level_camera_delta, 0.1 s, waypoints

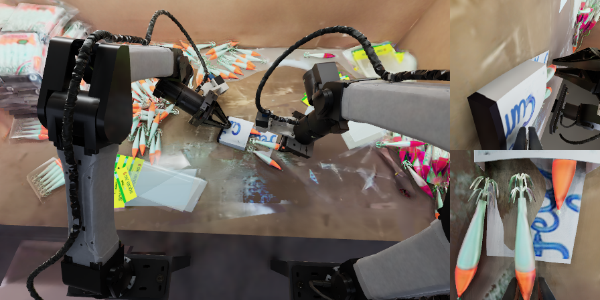R 141 529 253, -31 95 9, 30 1 95, 18. L -8 512 310, 82 48 -33, 45 -88 -16, 4. Camera 549, -2 91 42, 100 2 0

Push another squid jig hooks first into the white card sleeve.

R500504499499500498496 L498504498501503503501
